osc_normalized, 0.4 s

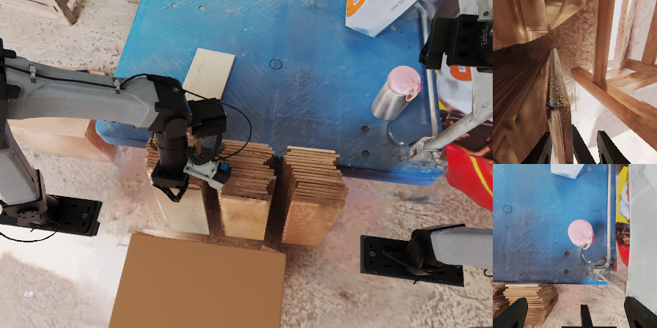R 278 -342 315, 46 0 -89, 2 -100 1, 92. L 78 115 53, -41 1 -91, -91 2 41, 44. Camera -104 -57 717, 37 5 -93, 13 -99 0

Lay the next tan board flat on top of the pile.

[0.000, 0.000, 0.000, 0.000, 0.000, 0.000, -1.00, -0.012, 0.006, -0.068, 0.006, -0.226, 0.000, 0.27]
